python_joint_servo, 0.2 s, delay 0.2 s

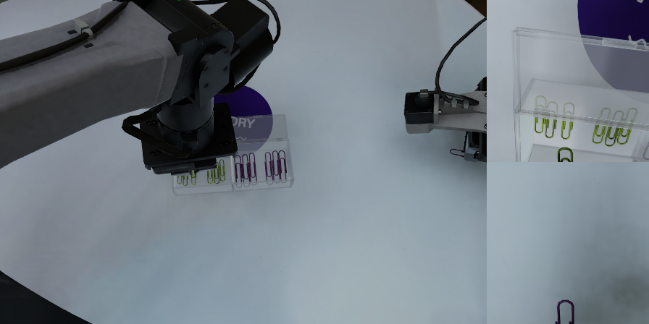R joints 4 89 58 -59 1 -71, 253 -289 58, -2 0 -100, 97 -25 -1, 9. L joints -44 112 84 -66 1 -52, 252 74 50, -6 6 -100, 14 -99 -7, 7. Camera 55 18 567, 36 -2 -93, -4 -100 0
right.servo_j([0.068, 1.549, 1.013, -1.038, 0.014, -1.244])
right.gripper.move(0.009)
left.servo_j([-0.764, 1.954, 1.463, -1.149, 0.010, -0.909])
left.gripper.move(0.007)

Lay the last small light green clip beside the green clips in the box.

right.gripper.move(0.004)
left.servo_j([-0.782, 1.911, 1.447, -1.108, 0.010, -0.816])
left.gripper.move(0.002)
